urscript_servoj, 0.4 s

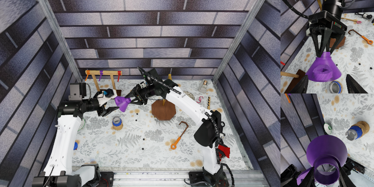R joints 40 118 120 -46 -38 74, 344 120 267, 3 83 -55, -29 -52 -80, 40. L joints 3 69 76 -54 50 59, 291 187 315, 47 -74 -48, -88 -37 -29, 64. Camera -120 59 893, 63 0 -78, 0 -100 0
servoj([0.7034, 2.0667, 2.0908, -0.8113, -0.6589, 1.2859]) # right
rq_move(147) # right
servoj([0.0469, 1.1963, 1.3197, -0.9425, 0.8730, 1.0269]) # left
rq_move(83) # left

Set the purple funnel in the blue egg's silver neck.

servoj([0.7034, 2.0667, 2.0908, -0.8113, -0.6565, 1.2859]) # right
rq_move(255) # right
servoj([-0.0188, 1.2250, 1.2883, -0.8312, 0.7853, 0.9537]) # left
